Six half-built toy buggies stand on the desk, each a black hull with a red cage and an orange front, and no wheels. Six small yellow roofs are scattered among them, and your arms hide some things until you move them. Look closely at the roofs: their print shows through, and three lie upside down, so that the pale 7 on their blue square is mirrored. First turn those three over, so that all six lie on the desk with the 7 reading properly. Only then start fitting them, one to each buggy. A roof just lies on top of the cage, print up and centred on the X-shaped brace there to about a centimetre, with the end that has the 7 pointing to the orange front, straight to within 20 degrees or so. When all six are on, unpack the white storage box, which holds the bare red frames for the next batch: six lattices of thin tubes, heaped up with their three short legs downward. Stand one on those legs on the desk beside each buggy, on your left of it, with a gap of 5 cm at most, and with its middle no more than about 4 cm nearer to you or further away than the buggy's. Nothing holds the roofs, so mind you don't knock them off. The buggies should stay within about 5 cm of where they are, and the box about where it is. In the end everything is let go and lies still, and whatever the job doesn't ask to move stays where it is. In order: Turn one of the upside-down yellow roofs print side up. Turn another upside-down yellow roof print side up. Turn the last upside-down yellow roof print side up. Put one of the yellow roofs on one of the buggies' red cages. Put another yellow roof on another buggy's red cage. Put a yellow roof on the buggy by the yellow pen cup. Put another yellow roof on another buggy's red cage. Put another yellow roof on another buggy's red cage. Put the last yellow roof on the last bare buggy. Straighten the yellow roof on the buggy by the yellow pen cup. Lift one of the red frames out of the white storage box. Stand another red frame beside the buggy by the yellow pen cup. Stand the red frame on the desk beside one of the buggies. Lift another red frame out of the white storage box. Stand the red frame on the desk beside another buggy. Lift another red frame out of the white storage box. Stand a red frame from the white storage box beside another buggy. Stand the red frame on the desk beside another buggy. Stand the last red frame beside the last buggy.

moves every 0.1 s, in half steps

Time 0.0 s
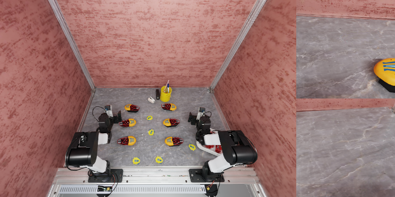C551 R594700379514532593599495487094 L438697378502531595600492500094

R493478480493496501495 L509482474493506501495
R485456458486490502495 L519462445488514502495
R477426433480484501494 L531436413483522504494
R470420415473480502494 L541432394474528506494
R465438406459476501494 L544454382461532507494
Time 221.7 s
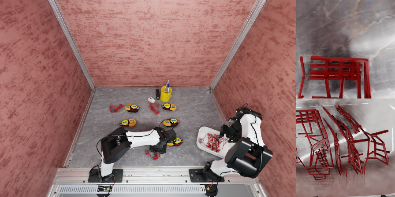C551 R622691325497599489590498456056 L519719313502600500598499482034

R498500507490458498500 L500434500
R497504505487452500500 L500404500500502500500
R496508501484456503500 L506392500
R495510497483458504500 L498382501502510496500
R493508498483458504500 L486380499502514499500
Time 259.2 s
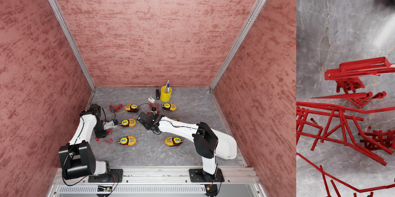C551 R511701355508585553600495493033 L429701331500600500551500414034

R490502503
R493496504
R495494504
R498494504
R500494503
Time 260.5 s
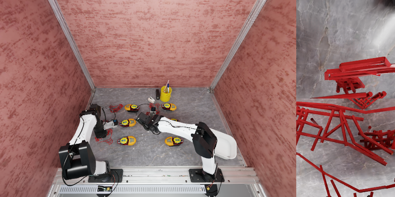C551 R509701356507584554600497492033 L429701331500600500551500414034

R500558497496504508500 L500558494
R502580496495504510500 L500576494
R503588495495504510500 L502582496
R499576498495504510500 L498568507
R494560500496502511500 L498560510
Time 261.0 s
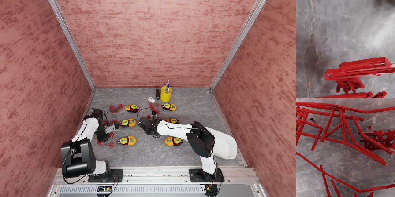C551 R510713355506584554600498490033 L429712329500600498551498414034

R493546501498502510500 L498550507
R499540498496500508500 L500544506
R500536497495500504500 L500538503
R505534496494500502500 L500534500
R505528496494500502500 L502528496
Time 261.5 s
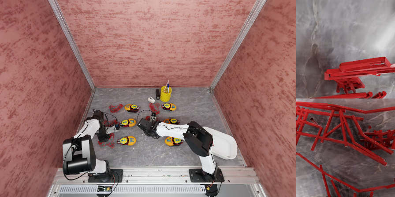C551 R509717356504584555600501490033 L428717331500600501551501414034

R508524494494500502500 L502522493
R508520494494500502524 L502520493497500500518
R509520492493500501524 L502518490496500501518
R509518492493500501515 L502518490494500500512
R509518492493500501500 L504518489
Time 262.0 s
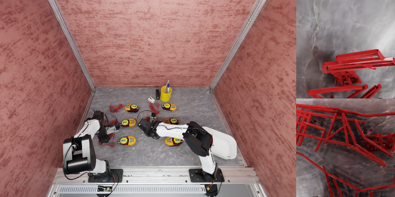C551 R509718355503584554600502490056 L428718331500600500551501414051

R508516491494500500500 L502514490
R505510496 L500508494
R503504500
hold
R503492500 L500488500
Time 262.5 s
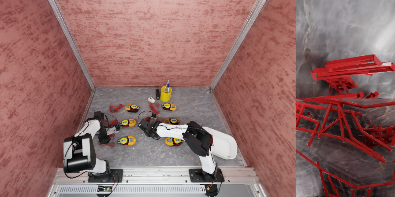C551 R509720355503585553600502491056 L429719330500600499551499414051

R502482499 L499476498
R502462496 L499454498
R500442494 L498432501
R496412493 L498402504
R492382494 L498384501
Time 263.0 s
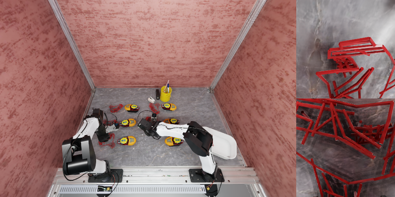C551 R511717354506586551599499490056 L428711331500600499551500414051

R494354492505500506500 L504376492505496503500
R497340487504500505500 L509376482507492505500
R530376480497502497500 L515392469511488507500
R566418473491504489500 L520406468515484506500
R597454465486506483500 L521418466517480504500
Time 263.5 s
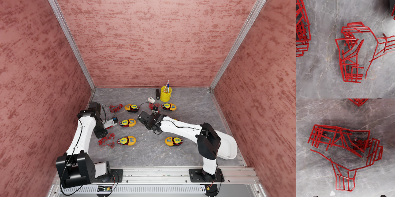C551 R512697353505586551599501488056 L430691330497600508555509417051

R578472471487504485500 L512442477513484502500
R582476476488504486500 L511444483515484503500
R582474476488504489500 L516442484517482501500
R596470471485504489500 L520430483524480501500
R576466478488502492500 L517436489523484502500
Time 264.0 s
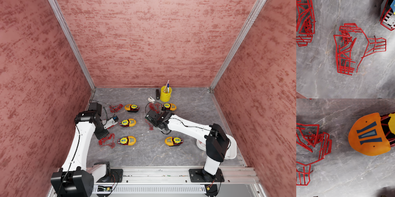C551 R528695350515589542598492482056 L434682327495598517562517424051

R574468476488502492500 L514438486523482499500
R579474473485500492500 L516440484523482496500
R595478467481500490500 L518434484526480494500
R576476472486500493500 L514442488523484496500
R575476474486498496500 L517442489523484493500
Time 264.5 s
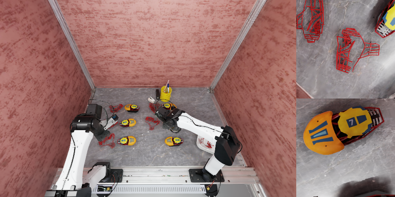C551 R542693348520592534597487478056 L438674324495596527569523431051

R578480471483498496500 L515442487522482492500
R591484468481498496500 L520434486526482491500
R572482473485498497500 L514442488523484493500
R569482470485496497500 L514442488522484489500
R574484469483496499500 L512442487522482486500
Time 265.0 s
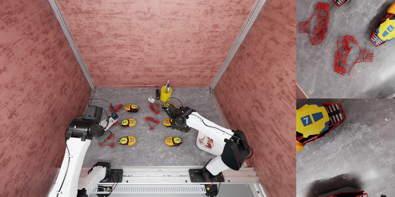C551 R556693345522594524596484476056 L442666322498593537576526440051

R585486465482498500500 L518436487525482484500
R571486469484498500500 L514444488524486488500
R567486467486496502500 L515444487522486486500
R569490467484494503500 L515444487521484485500
R584492466483496504500 L517436486523482481500
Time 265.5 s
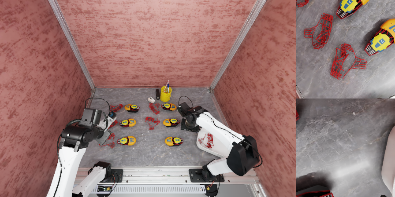C551 R572693342522597514595483473056 L446657319503588547582525448051

R565488471485494504500 L512446490521486485500
R561490470487492506500 L509446489521484482500
R562494468485492507500 L511446488520484480500
R580498464484494509500 L515436487522484476500
R558494469488492508500 L509444489520486480500
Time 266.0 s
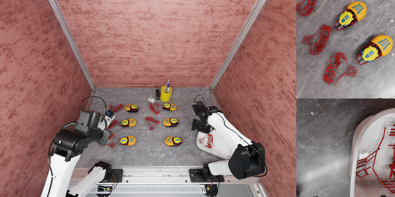C551 R588693340519598505593484468056 L450650317510584554587519455051

R555496469489490509500 L509446489520486480500
R556498471491490511500 L508446488519486479500
R569500467489494512500 L512440487521486475500
R553498473492492509500 L505446490519486479500
R539496478493488511500 L504452492517486480500
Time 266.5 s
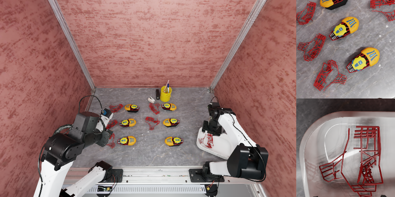C551 R602695336514599499593487466056 L454643314517579559591511460051

R530498480495486510500 L502456493516488481500
R530498480495490510500 L502456493516488481500
R526498481495490510500 L500458494516490484500
R518500484496490508500 L499460496515490487500
R512500487496490508500 L495464497514490488500
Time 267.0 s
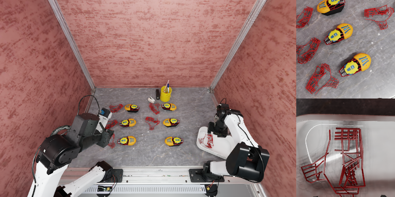C551 R610696334510599498594490467056 L456639313521576562593504462051

R508500488495492507500 L493466498514490488500
R509500489495492507500 L492468499512490490500
R509498489497494505500 L493468498514492491500
R511496491498494507500 L494466500514494491500
R505494493500494506500 L494470500514494491500
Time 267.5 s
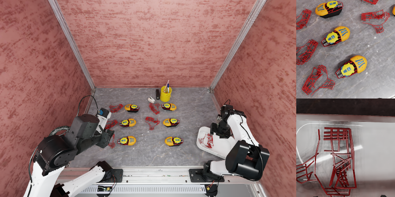C551 R613697333508600496594491467056 L457637312523574563593501464051

R499494496500494506500 L491472502512494492500
R493492498500492503500 L491476502512494495500
R492492499500494503500 L491476502512496495500
R493492498500494503500 L491476502512496495500
R493492498 L491476502512496495500
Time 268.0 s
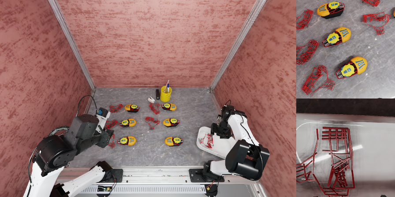C551 R613697333507600495594492468056 L456637312523573564594501466051

R493492498 L493478501512498495500
R496492498 L496482501510498497500
R497492500 L498488504506498498500
R498492501 L502492506
R498494501 L504496505
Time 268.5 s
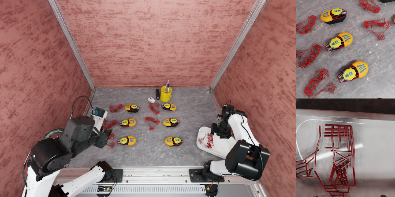C551 R613696332506600495595493469056 L455634312523570568594501467051

L505500503
L503502503
L503502503
L504502502
L503504500
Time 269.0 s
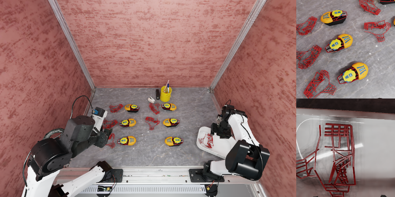C551 R613696332506600495595493470056 L455634313523570568595501468051

L503504500
hold
hold
R497530500504500502500
R496560498508498504500
R495564497505498503500
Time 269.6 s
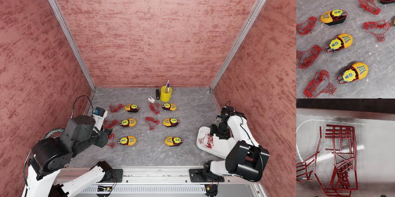C551 R612698332505600496595494470056 L455634313523570568595501468051

R498570501505498503500
R503568513510498502500
R503570510507498502500
R502568506
R505556509
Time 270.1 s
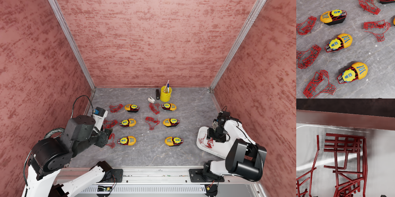C551 R611710332504600499596496471056 L455634313523570568595500467051

R504550505
R503542503
R502538499
R502532499
R502526499
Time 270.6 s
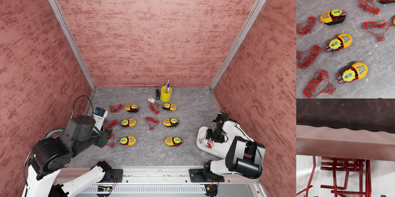C551 R612714333504600501596496471056 L455634313523570568595500467051

R502522496496500501494
R500520494496500501494
R501518492496500501489
R501518492496502501489
R501518492496502501489
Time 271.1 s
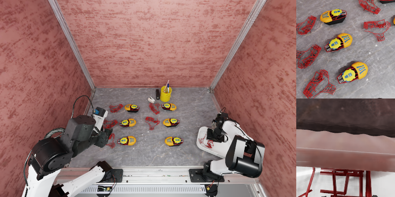C551 R612715334504600501596496471041 L455634313523570568595500467051

R501518492496500501489
R499512493497500503489
R499508496498500501489
R500508494498500501494
R499506493498500501494
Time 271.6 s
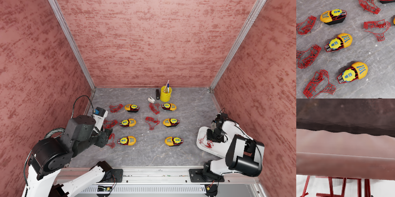C551 R612716333504600500596496471034 L455634313523570568595500467051

R501488492498500501494
R504468492497500500504
R506428492
R509390492
R507356496502504499500
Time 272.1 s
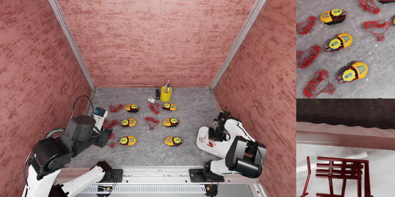C551 R613708334503600500596497471034 L455634313523570568595500467051

R498344488502508499500
R464378473496510501500
R433414465491512502500
R416442463490512503500
R412460470494514502500
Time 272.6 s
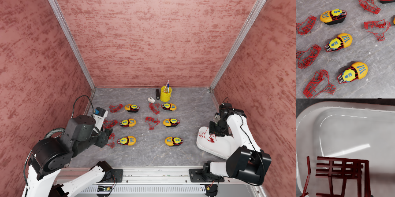C551 R604691333502600499595497469034 L455634313523570568595500467051

R415466480500520500500
R413472484502522499500
R442478487502520499500
R444482487502522499500
R436482489502522499500
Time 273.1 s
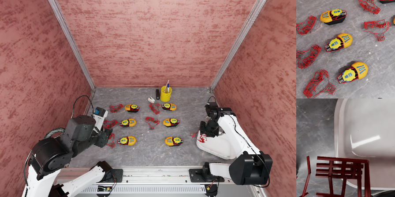C551 R589689331502600498593497464034 L455634313523570568595500467051

R417480489504520499500
R443480491504518499500
R445480494504522499500
R439480496504522499500
R416480497504520499500
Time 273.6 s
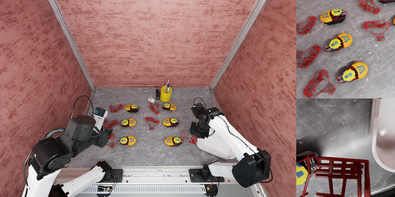C551 R574689329502600497592497461034 L455634313523570568595500467051

R442480499504518499500
R444482502504520499500
R434480503506520500500
R416480503506518500500
R437480503506516500500
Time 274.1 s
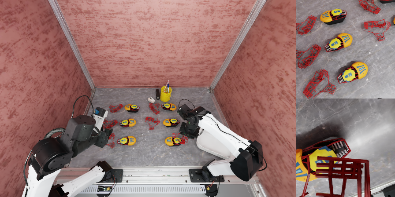C551 R560689327503600496590495456034 L455634313523570568595501467051

R440480506507520502500
R433480504507520502500
R413480503507518502500
R434482503507514502500
R436484505505516503500
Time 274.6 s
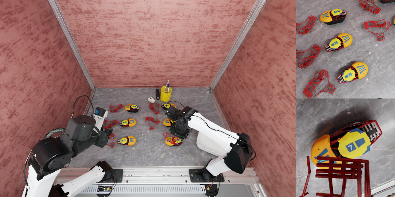C551 R547689327503600496587495451034 L455634313523570568595501467051

R432486503504518502500
R412486501504516502500
R435488500504514502500
R439496499504514502500
R436504499504516502500
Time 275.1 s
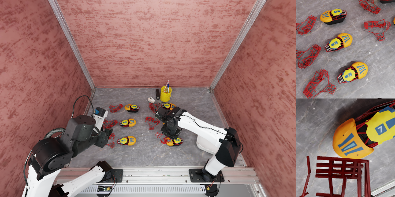C551 R534691327504600496584494446034 L455634313523570568595501467051

R423510499505514503500
R438508500505512503500
R450508503505512503500
R457504505505512503500
R457506505505510503500
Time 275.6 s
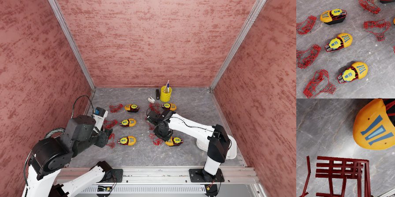C551 R524696326504600495581494442034 L455634313523570568595501467051

R460506502505508503500
R466502503505508503500
R470496505505506503500
R473494505505506503500
R474494504505504503500
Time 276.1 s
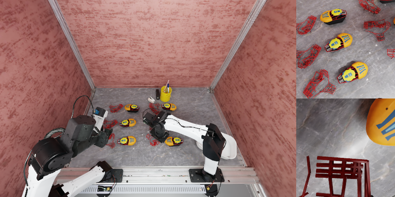C551 R520700326504600496579494439034 L455634313523570568595501467051

R476496502505504503500
R476494502505504503500
R479492502504504502500
R484488503
R487486503
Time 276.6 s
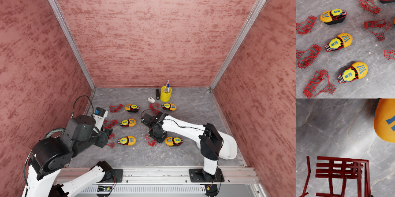C551 R518701326504600496578494438034 L455634313523570568595501467051

R491484502
R491484502
R491484502
R493486501
R500492500
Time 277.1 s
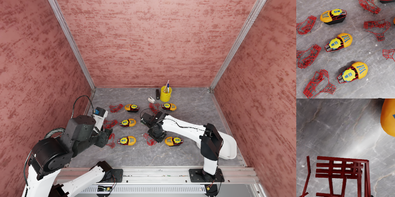C551 R516699326502600497578497438034 L455634313523570568595501467051

R506498498
R507500499
R506500500
R504500502
hold
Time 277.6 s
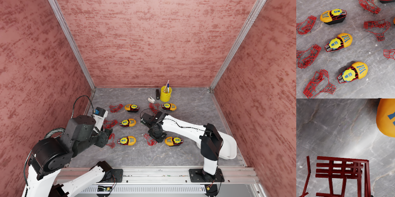C551 R517699326503600497578496437034 L455634313523570568595501467051

hold
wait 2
R500528500
R500558500
R502576499
R500582500
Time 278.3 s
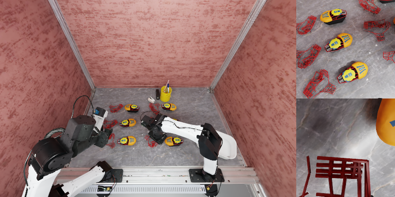C551 R518706325505600496578493437034 L455634313523570568595501467051

R493566504502500506500
R488554505504500507500
R488542505504500507500
R490536503502500506500
R494532500
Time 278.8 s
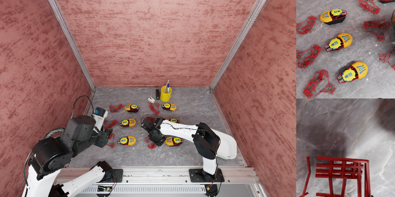C551 R517715326504600498578496437034 L455634313523570568595501467051

R497528500
R499522498
R500516497
R502512496498500501518
R503512495498500501518
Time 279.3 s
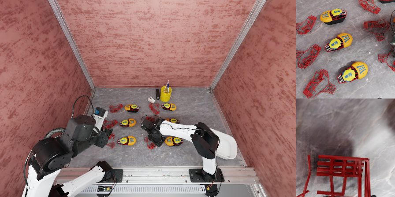C551 R516716326503600498578497438045 L455634313523570568595501467051

R503512495498500501513
R503512495
R502508496
hold
hold
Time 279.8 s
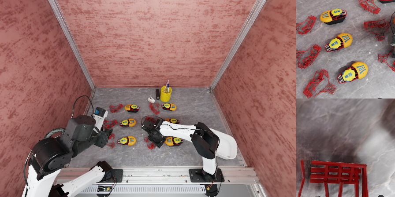C551 R517718326503600498578497438052 L455634313523570568595501467051

hold
R500486497
R500474497
R502452499
R500430500
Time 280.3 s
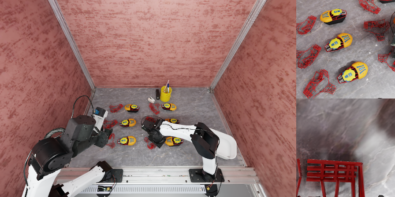C551 R517717326504600497578495438052 L455634313523570568595501467051

R496398501
R498376501
R512356498505494503500
R525346495510488502500
R557352493518478503500
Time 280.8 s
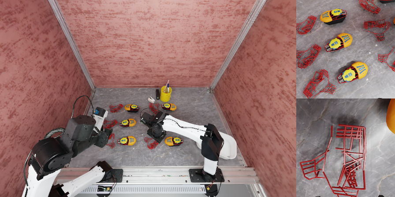C551 R515696327499600500579501439052 L455634313523570568595501467051

R581358497527468501500
R606370502534462500500
R619384507539460496500
R625398512542460491500
R625402518544460487500
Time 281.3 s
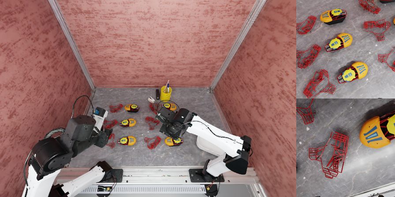C551 R532672326492598520590516459052 L455634313523570568595501467051

R623402519545460483500
R625400518546462480500
R626400516547464476500
R626396516548466473500
R623390519548468470500
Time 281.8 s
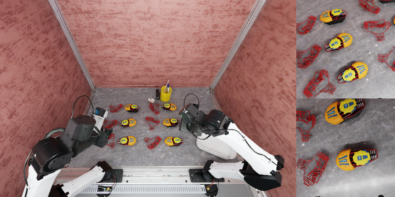C551 R554654328493590543597516482052 L455634313523570568595501467051

R622384517549468469500
R622384514547470463500
R622386512546472458500
R586418509533480467500
R549452506522484476500
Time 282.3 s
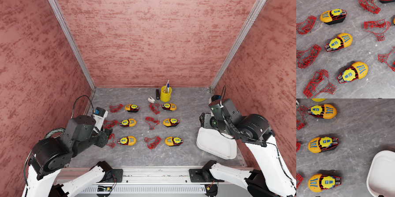C551 R574635330500578563600503497052 L455634313523570568595501467051

R518478503511488485500
R511484504509492492500
R508484504509496495500
R507486505507500496500
R505486506507502499500
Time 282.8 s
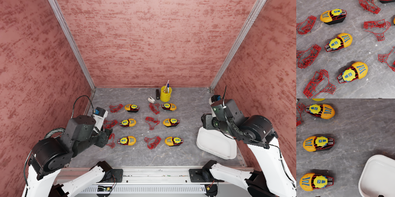C551 R575635330501577564600497502052 L455634313523570568595501467051

R504486505506502500500
R501488504505502503500
R500490503
R500494503
R498496501
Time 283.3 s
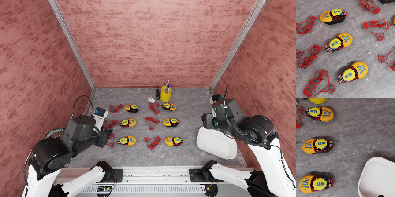C551 R576634330501576565600497502052 L455634313523570568595501467051

hold
hold
hold
hold
hold
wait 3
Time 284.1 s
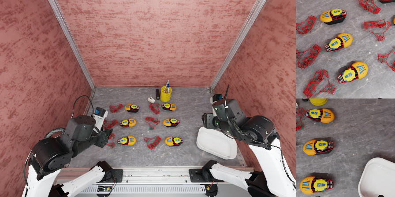C551 R576633331501575566600498501052 L455634313523570568595501467051

hold
hold
hold
hold
hold
